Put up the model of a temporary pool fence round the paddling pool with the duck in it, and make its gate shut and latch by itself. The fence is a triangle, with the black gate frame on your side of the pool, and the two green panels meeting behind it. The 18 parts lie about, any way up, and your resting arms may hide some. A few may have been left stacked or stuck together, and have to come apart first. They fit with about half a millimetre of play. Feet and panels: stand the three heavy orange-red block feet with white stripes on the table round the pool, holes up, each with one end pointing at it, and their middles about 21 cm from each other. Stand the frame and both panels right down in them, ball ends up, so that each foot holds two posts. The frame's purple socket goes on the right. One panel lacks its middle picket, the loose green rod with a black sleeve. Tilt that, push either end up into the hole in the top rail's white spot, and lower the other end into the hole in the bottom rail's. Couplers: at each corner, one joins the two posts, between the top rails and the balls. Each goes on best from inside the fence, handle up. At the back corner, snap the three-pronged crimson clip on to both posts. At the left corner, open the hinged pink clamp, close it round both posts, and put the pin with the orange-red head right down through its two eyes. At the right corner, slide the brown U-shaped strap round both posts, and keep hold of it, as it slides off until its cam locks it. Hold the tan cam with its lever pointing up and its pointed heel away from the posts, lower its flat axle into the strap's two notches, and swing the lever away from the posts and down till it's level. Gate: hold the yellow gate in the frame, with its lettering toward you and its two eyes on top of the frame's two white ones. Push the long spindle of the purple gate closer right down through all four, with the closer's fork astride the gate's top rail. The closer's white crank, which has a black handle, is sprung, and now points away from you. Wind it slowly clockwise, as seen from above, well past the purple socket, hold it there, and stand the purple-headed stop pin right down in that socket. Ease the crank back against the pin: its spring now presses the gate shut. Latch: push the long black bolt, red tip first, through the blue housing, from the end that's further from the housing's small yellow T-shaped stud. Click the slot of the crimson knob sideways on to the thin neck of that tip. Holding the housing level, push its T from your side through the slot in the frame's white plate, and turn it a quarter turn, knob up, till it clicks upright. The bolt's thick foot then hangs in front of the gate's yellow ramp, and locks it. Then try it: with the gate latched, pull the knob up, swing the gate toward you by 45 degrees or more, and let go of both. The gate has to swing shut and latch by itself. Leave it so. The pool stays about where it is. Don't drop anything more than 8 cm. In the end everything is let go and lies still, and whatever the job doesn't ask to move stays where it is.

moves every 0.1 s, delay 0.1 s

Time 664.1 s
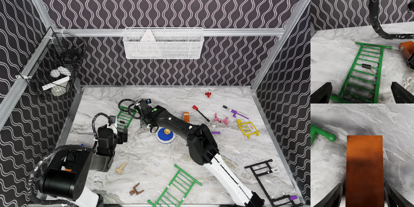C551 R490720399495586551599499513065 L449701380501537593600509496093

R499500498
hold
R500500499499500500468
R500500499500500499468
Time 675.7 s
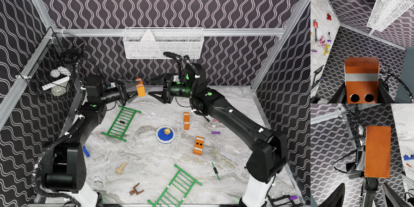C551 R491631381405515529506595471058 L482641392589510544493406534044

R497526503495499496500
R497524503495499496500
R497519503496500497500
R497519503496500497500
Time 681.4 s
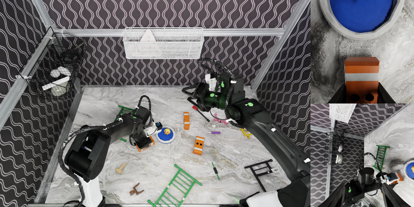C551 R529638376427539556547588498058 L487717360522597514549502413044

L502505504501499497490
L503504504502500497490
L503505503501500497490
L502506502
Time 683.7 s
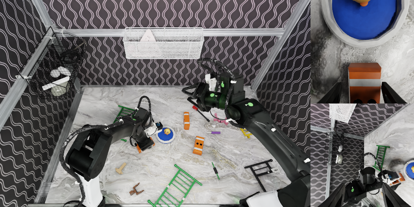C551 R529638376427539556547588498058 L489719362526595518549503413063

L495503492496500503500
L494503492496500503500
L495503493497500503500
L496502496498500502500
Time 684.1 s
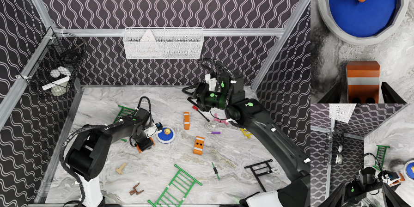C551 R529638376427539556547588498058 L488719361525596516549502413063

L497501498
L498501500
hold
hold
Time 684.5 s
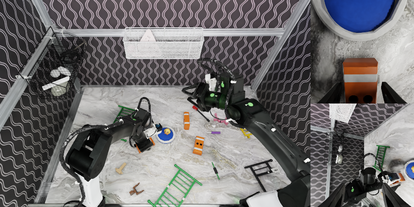C551 R529638376427539556547588498058 L487719360524596514549501413063

hold
R508525512500507486489 L493489492496500503500
R517549524501513473489 L486477482492499505500
R520573526499514462494 L492461493497499502500
R519584521497511457500 L500448507505500498500
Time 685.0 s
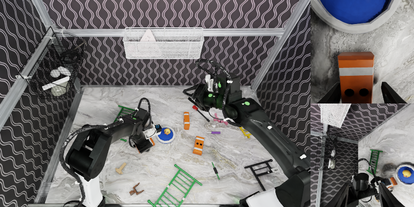C551 R532649383441550563560580493047 L485717357520598508549497413063

R521587511496507453500 L503455511508500496500
R525586506495504451500 L501469508507500497500
R528581500495501448500 L498485502503500499500
R530577496495498446500 L497490501
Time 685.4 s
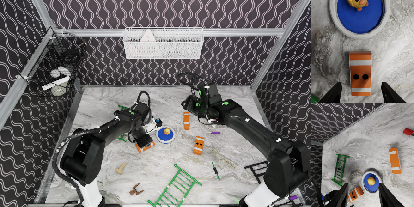C551 R536675386471574561588546486047 L487708359522597513549500413063

R517572494495493454500 L498490503
R505568494495489463500 L498490504503500499500
R507559496493492474500 L499490505503500498500
R512549500493496482500 L500491505503500498500
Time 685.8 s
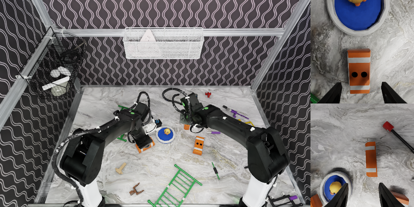C551 R538699385497585553599508492047 L486708359522597513549500413063

R513527502496499489500 L501493503
R509510501499499494500 L502496502
R506501500500499496500
R505499500500500497500
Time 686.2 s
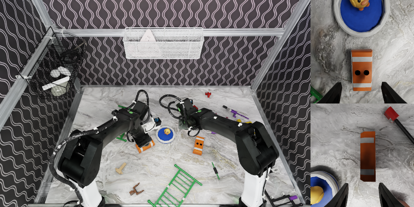C551 R539706385502587550600502493047 L486706360523596515549502413063

R505499499500500497500
R505499499500500497500
R504499498500500497500
R504499498
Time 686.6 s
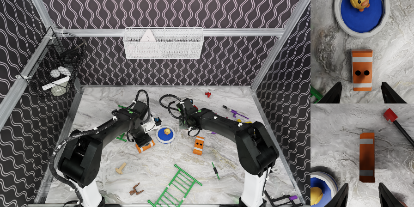C551 R540706385503586550600500494047 L486706360523596515549502413063

R503500498
R502500497
R501500497
R501500498
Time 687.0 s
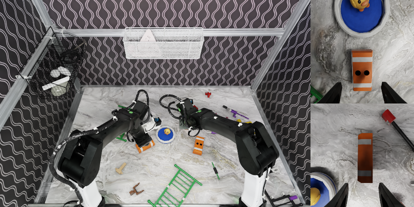C551 R540706385504586550600499494047 L486706360523596515549502413063

hold
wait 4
R499505508502500501500
R498513516503500502500
R498518519503500502500
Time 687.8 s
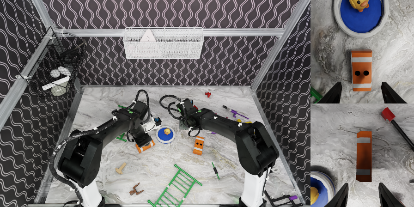C551 R541706385505586550600499494047 L486706360523596515549501413063

R498524519
R498526513500500500500
R498524510499500500500
R498517507
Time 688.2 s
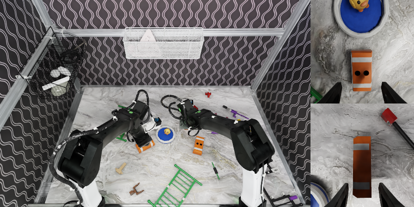C551 R542712389505586551600498493047 L486706360523596515549501413063

R498512507
R497507506
R496507505
R496507505
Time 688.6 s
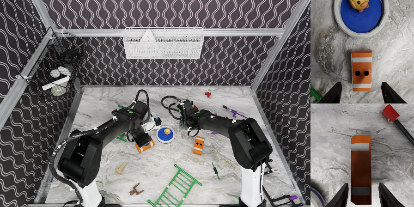C551 R542714389506586550600498492047 L486706360523596515549501413063

R496507504
R497506504
R497503503
R497499503
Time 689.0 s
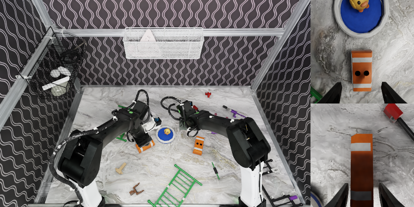C551 R542716390506586550600498492047 L486706360524596515549501413063

R497498502
R498498502
R498498502
R499498501
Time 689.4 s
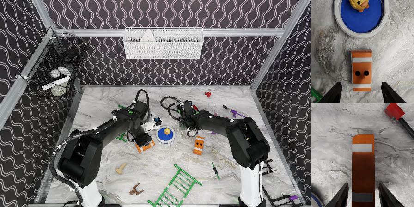C551 R541716390505586550600498493047 L486706360524596515549501413063

hold
hold
R501500499499500499470
R501500500499500499470
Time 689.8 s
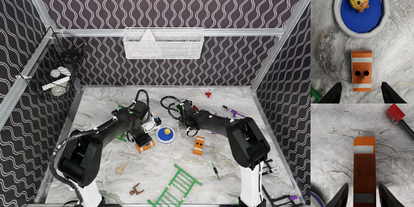C551 R541715391505586551600499493040 L486706360524596515549501413063

R501501499499500499484
R500501499500500500491
R500501499500500500491
R501501499500500500491
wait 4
R503497491496499498490 L512490498507518497500
R506492484492498497490 L524479496514536494500
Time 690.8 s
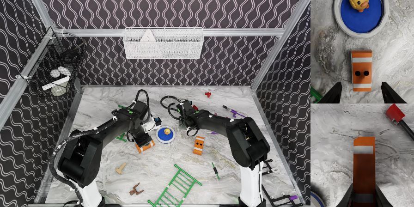C551 R541715391505586550600499493028 L486706360524596515547502412063

R489482476487489504490 L532467493521546492500
R472471469483480512490 L536456490525550491500
R463456455481469523490 L537450486528550491500
R458443445482461532490 L535452483529550492500
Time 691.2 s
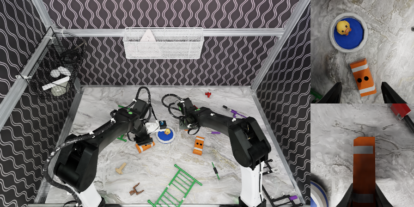C551 R540714387499591542600501501028 L493698359537591519513516402063

R456429439488457539490 L532453481531549493500
R457417442496457544490 L530454479532548493500
R461413445503458548490 L529454477534546493500
R463413445507458551490 L527454475535545493500
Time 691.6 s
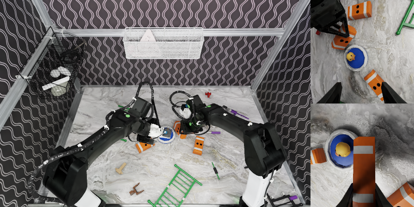C551 R530700368454588514585539534028 L502682354556580524467548418063

R470426444508463548490 L526455479534537493500
R477435444508467545490 L525456484533529493500
R485447454508476536490 L525484486520521496500
R490454467509483530490 L524512485509516500500
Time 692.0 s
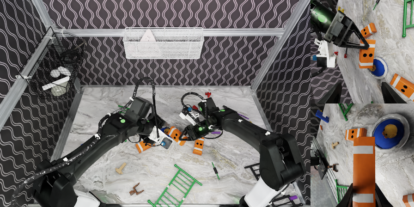C551 R527691354429570498560562551028 L509669350568568528451570447063

R490457482509488524490 L516522488501510502500
R489459491509491520490 L509520492499506502500
R487460496509492517490 L504511495500503501500
R487462496508493516490 L504506495
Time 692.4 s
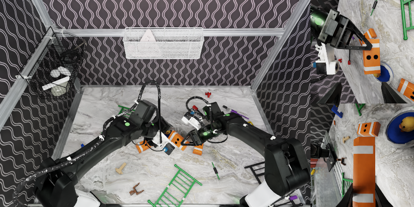C551 R528689348423563494550567556028 L513672348570568524446571455063

R487463496508494516490 L503506495
R487463496507494516490 L503506495
R488465496506495515490 L502506496
R490473496503495512490 L501503497
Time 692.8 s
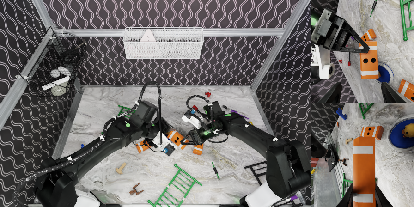C551 R527686348420560495546566560028 L513673347570568524446571456063

R492482497501496509490 L501501499
R494489498499497506490
R496492500500498504490
R497495501
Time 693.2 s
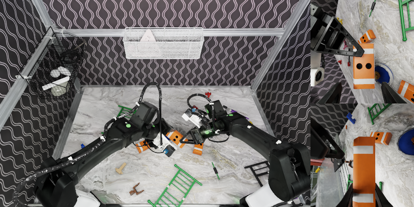C551 R525681347415553494538568562028 L513674347570568523445571456063

R499498501
hold
R500502501
R500503500
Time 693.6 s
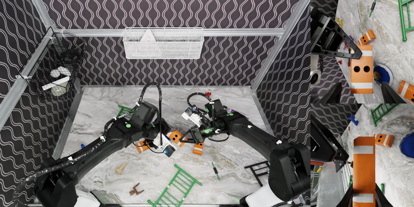C551 R525679348415552494537568563028 L513674347570568523445571456063

R500503500
R501503500
R501503500
R501503500
R500503500
R500503500
R501503500 L509504504501500499500
R501503501 L519509508502499499500
R501503500 L522513509
R500502500 L518514510501497499500
L511513510500496500500
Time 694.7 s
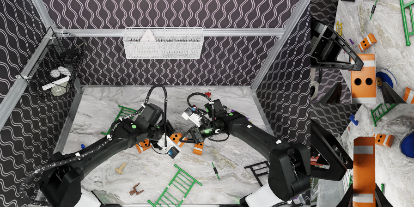C551 R524680348415552493537568563028 L520678346571567521444572458063

L508515508499496502500
L504514506499497503500
L501510505499497502500
L498504506501496501500
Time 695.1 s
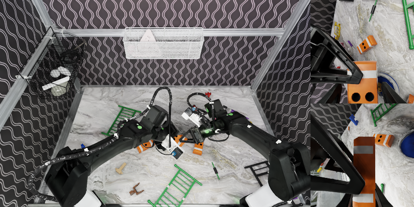C551 R524680348415552493537569563028 L522681347570568519443571457063

L498502506501496501500
L497502506501496501500
L497503505500496501500
L498503504500497501500
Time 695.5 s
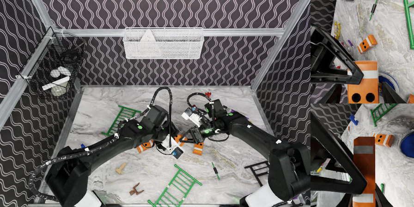C551 R524680348415552493537569563028 L522681348570568521444571457063

L498503503
L498503502
L499502501
L499503500
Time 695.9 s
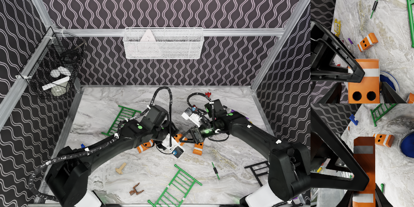C551 R524680348415552493537569563028 L522681348570568523445571456063

L499502500
L499502499
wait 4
L500501500500500500470
L500500500500500500470
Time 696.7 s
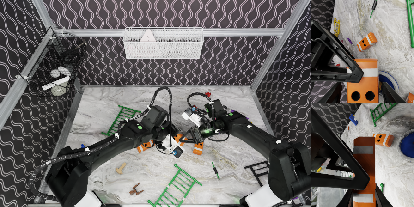C551 R525680348415552494537568563028 L522681348569569522444571456049

L500500500500500500484
L501499500500500500491
L501499500500500500490
L500499500500500500490
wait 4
R500500499499500500515
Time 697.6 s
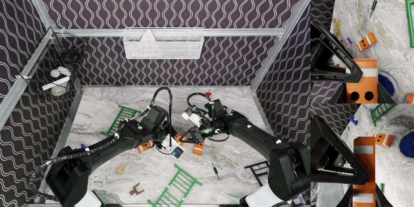C551 R525680348415552494537568563028 L521682348569569522444570456044

R500500499499500500515
R500501499499501500511
R501504499 L504490503503500497490
R502504499 L504489504504500496490
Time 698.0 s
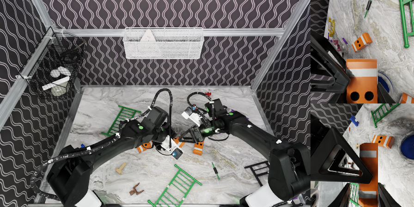C551 R524679348414551494536569563041 L520684347567572520442567453044

R502504499 L504489504504500496490
R502504498 L504489504504500496490
R501504498 L504490503504500496490
R501504498 L504490503503500496490
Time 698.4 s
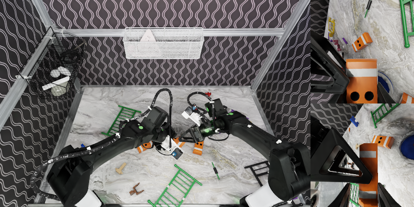C551 R524679349414551494536569563041 L520684347567572521442567454044

R502504498 L504490503503501497490
R502503498 L503489503503501497490
R502503498 L503489502503501497490
R502503498 L503490502503501497490
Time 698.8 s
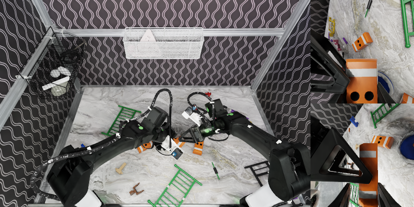C551 R524679348414551495536569563041 L521684348567571521443568454044

R501503498 L503490501502501497490
R501503498 L502492500
R501502499 L501495499
R501502499 L501497499
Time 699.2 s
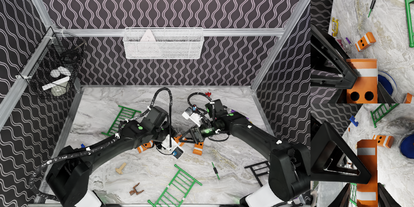C551 R525679348414551494537569562041 L521683348569569522444570455044

L501498499
L501498499
L502498499
L501498499
L501498499
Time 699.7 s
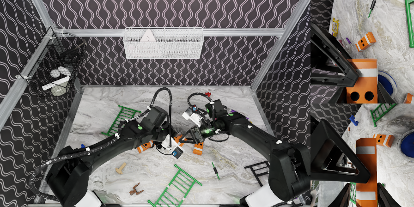C551 R525680348414551494537569562041 L521683348569569522444570455044

hold
hold
hold
hold
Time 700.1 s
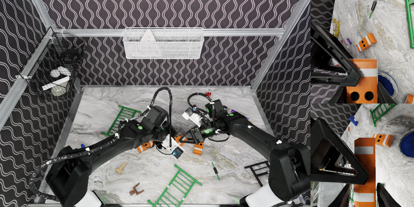C551 R525680348414552494537569562041 L522682348569569522444570456044

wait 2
R510496492497498499500
R521493484494496498500
R525486495498497500500
R524477511504500502500
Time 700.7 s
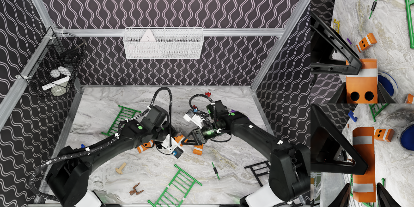C551 R528680346416554491539570559041 L522682348569569522444570455044

R513479511506499504500
R504486505504498504500
R499492499501497503500
R497493499500498503500
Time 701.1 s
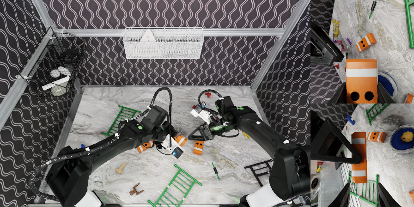C551 R534677349416554495540568561041 L522682348569569522444570455044

R497493500501498503500
R497492501501498504500
R497493501501498503500
R498495501
